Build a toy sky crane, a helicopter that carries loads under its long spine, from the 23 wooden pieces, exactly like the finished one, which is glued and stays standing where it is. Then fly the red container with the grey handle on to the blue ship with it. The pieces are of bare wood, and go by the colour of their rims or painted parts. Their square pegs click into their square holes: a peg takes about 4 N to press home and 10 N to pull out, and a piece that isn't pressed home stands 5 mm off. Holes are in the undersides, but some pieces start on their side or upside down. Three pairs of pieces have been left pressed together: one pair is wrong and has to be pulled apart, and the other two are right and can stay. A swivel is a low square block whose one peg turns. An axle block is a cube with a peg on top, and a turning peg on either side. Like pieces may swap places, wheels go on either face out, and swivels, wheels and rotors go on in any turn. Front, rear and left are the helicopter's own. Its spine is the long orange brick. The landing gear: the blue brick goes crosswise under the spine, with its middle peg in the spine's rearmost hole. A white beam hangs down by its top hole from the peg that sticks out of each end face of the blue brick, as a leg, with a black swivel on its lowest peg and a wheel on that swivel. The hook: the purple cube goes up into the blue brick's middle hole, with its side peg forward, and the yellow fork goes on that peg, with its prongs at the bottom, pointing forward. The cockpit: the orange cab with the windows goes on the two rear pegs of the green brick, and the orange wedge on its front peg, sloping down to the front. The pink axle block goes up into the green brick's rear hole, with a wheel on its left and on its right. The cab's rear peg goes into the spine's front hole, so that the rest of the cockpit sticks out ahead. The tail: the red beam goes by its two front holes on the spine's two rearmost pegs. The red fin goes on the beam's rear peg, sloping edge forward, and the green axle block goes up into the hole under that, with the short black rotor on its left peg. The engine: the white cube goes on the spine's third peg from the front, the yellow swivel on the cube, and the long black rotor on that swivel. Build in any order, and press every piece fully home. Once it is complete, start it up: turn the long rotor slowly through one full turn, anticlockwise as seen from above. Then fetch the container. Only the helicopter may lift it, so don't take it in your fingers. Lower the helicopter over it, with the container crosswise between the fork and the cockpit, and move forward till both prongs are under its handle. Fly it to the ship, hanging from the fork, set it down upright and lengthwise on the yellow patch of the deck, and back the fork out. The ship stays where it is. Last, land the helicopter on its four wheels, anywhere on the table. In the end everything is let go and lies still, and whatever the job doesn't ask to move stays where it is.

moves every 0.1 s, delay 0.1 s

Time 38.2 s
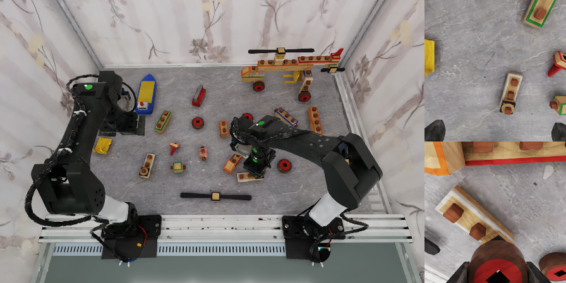C563 R536709327509599492561501580051 L425683351499599511600501502096

hold
R502501499
R503501497
R504500496
R504499497
R504498497
R504499498
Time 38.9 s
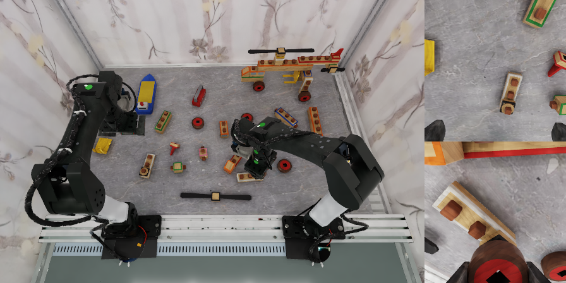C563 R537710326509599492561501580051 L425683351499599511600501502096

R503499499
R502499499
R501498500
R501498500
R501498500
R501498500
R501498500
